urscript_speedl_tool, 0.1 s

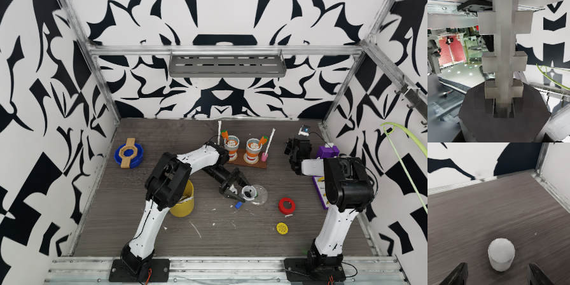R 403 801 662, 33 45 83, 93 1 -37, 54. L 126 726 363, 77 10 -63, 64 -13 76, 48. Camera 883, 1 77 64, 100 -1 0

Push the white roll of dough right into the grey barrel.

speedl(in_tool([0.012, 0.003, 0.000, -0.02, 0.05, 0.05]), a=5) # right
rq_move(102) # right
speedl(in_tool([0.000, 0.000, 0.000, 0.03, 0.01, 0.04]), a=5) # left
rq_move(241) # left
